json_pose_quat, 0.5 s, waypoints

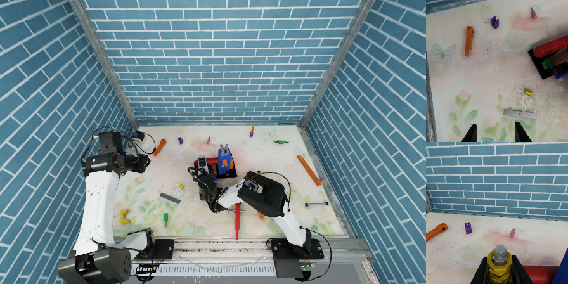R 358 94 146, 99 14 0, 14 -99 1, 22. L 279 322 262, 60 -14 -79, -24 -97 0, 37. Camera -123 35 861, 64 0 -77, 0 -100 -1
{"right": {"position": [0.358, 0.094, 0.146], "rotation": [0.047, -0.705, -0.051, -0.705], "gripper": 0.022}, "left": {"position": [0.279, 0.322, 0.262], "rotation": [0.038, 0.939, -0.114, 0.322], "gripper": 0.037}}

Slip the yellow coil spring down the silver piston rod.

{"right": {"position": [0.359, 0.092, 0.141], "rotation": [0.043, -0.703, -0.045, -0.709], "gripper": 0.015}, "left": {"position": [0.279, 0.323, 0.262], "rotation": [0.040, 0.939, -0.117, 0.322], "gripper": 0.038}}
